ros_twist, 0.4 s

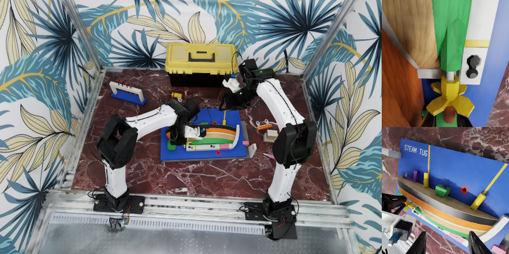R 372 -111 186, 5 48 -87, 36 -83 -43, 46. L 265 80 67, 1 0 -100, -99 -10 0, 22. Camera -179 10 979, 50 2 -87, 5 -100 1

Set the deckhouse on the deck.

right_twist: {linear: {x: -0.027, y: -0.157, z: -0.006}, angular: {x: -0.44, y: -0.37, z: 0.70}}
right_gripper: {position: 0.046}
left_twist: {linear: {x: 0.009, y: 0.046, z: 0.098}, angular: {x: -0.14, y: -0.05, z: 0.36}}
left_gripper: {position: 0.022}
